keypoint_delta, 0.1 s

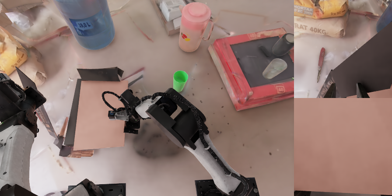R -134 845 243, -42 91 -4, 1 5 100, 94. L -444 543 263, -46 60 66, 77 -10 63, 28. Camera 911, -4 91 41, 100 5 0

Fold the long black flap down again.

R470484513478497512475478522 L494512535505502499508498509
